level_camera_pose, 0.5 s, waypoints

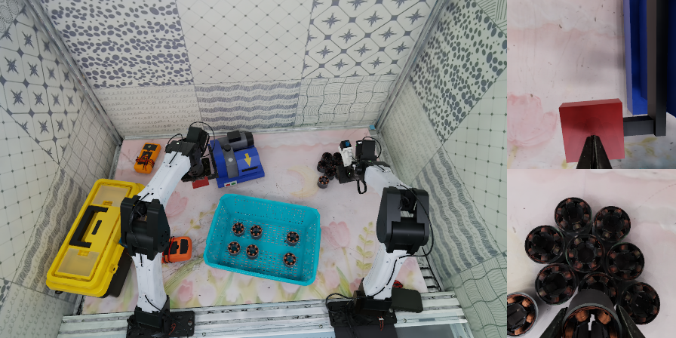R 337 935 605, -9 85 52, 97 -3 22, 43. L -211 881 561, -7 96 29, 98 1 20, 2. Camera 995, -1 83 56, 100 1 0
R584734401491585552597497522043 L447720390493596529598501520002

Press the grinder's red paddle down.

R581722399491588547597498523032
